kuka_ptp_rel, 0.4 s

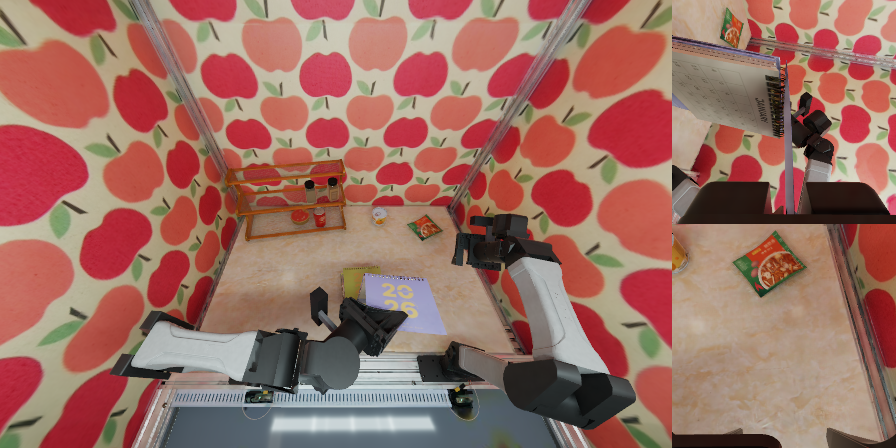R joints -16 71 73 -58 -3 -5, 267 -372 200, 55 -9 -83, -17 -98 0, 74. L joints -96 65 67 -19 -47 -111, 56 -69 373, 65 -73 -19, 24 -5 97, 1. Camera -58 62 799, 65 0 -76, -1 -100 -1

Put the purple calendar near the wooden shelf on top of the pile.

R: GRIP(73.9)
L: PTP_REL {A1 -0.01, A2 -0.09, A3 -0.01, A4 -0.05, A5 -0.01, A6 -0.01}
L: GRIP(0.0)
